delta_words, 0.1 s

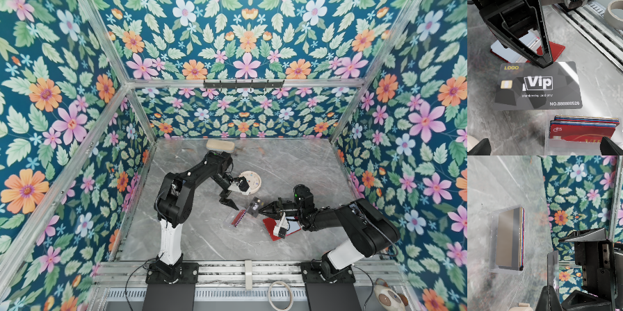R 118 793 321, -98 18 0, -18 -98 13, 1. L 33 782 373, 66 62 -42, -55 1 -84, 94. Camera 911, 0 78 62, 100 0 0

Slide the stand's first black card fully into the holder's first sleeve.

R right 2 up 5 near 2 tipaway 2 tipleft 3 close 1 L right 1 down 6 tipnear 1 cw 1 tipleft 2 open 1
